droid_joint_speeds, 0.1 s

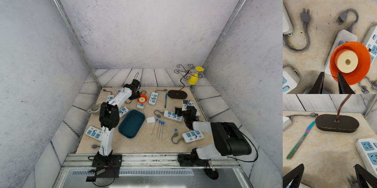R joints 0 90 26 35 4 -1, 396 -315 77, 88 -6 -48, -5 -100 5, 96. L joints -22 127 115 -55 -1 -34, 488 113 121, 38 -13 -92, 17 -97 20, 24. Camera -55 60 801, 66 0 -75, -1 -100 0

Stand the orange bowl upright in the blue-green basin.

[0.00, 0.00, 0.00, 0.00, 0.00, 0.00, 0.00, 0.00, 0.10, -0.14, 0.23, 0.00, -0.01, 0.76]
